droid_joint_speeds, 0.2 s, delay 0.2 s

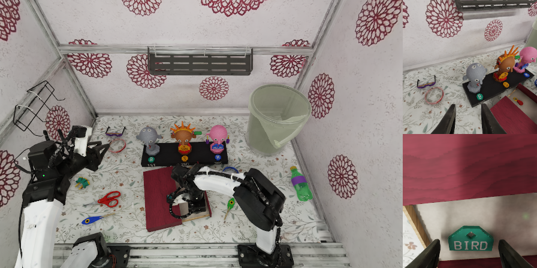R joints 53 106 68 -53 -2 -43, 193 -45 32, 0 0 -100, 99 11 0, 70. L joints 16 50 52 -26 36 15, 298 286 305, 87 -37 -34, -39 -92 1, 29. Camera -134 -58 887, 64 -1 -77, -1 -100 1

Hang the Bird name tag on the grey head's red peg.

[0.00, 0.01, 0.00, -0.01, 0.00, 0.00, 0.26, 0.00, 0.00, 0.00, 0.00, 0.00, 0.00, 0.69]
